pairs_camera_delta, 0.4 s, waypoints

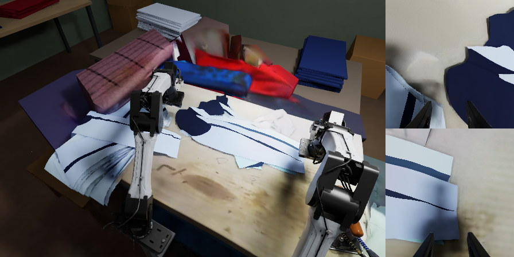R 449 105 868, 12 36 93, 95 24 -22, 43. L -83 -118 1086, 14 35 93, 94 25 -24, 45. Camera 775, 0 -70 -72

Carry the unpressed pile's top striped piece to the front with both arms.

R: position x=+2 y=+5 z=+6 rotation rx=-0.7 ry=+0.0 rz=-0.4 grip=+1 | L: position x=+3 y=+3 z=+1 rotation rx=-0.2 ry=+0.1 rz=+0.1 grip=+1
